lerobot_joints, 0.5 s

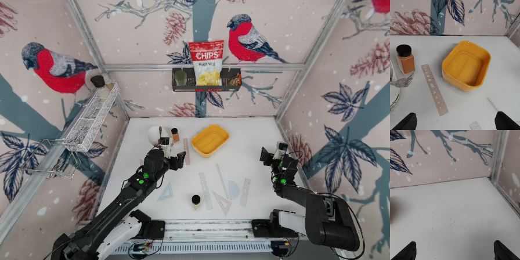R joints -10 70 13 46 -4 3, 347 -353 151, 97 -9 -22, -11 -99 -8, 80. L joints -30 49 34 -7 -3 -17, 287 151 232, 82 -42 -39, -34 -91 24, 77. Camera -123 63 880, 65 -1 -76, -1 -100 0
{"right_j1.pos": -9.8, "right_j2.pos": 70.4, "right_j3.pos": 12.7, "right_j4.pos": 45.6, "right_j5.pos": -4.1, "right_j6.pos": 2.8, "right_grip.pos": 90, "left_j1.pos": -29.8, "left_j2.pos": 49.4, "left_j3.pos": 33.9, "left_j4.pos": -7.1, "left_j5.pos": -2.7, "left_j6.pos": -16.7, "left_grip.pos": 86}

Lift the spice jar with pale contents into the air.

{"right_j1.pos": -14.9, "right_j2.pos": 59.2, "right_j3.pos": 16.7, "right_j4.pos": 27.9, "right_j5.pos": -25.6, "right_j6.pos": -4.6, "right_grip.pos": 90, "left_j1.pos": -29.2, "left_j2.pos": 36.8, "left_j3.pos": 27.1, "left_j4.pos": -16.4, "left_j5.pos": 10.0, "left_j6.pos": -4.5, "left_grip.pos": 86}
